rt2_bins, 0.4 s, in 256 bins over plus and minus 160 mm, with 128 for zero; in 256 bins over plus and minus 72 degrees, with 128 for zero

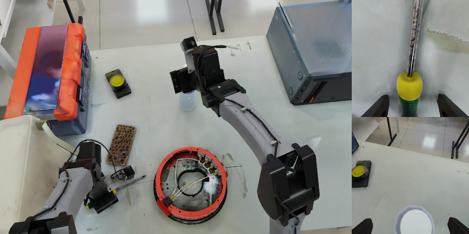R 561 -45 212, 79 25 -57, 30 -95 -1, 91. L 241 247 14, -2 0 -100, -87 -49 2, 59. Camera 30 23 877, 49 -2 -87, -9 -100 -2

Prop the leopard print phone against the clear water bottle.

0 114 121 139 128 128 128 0 133 129 145 128 120 129 91
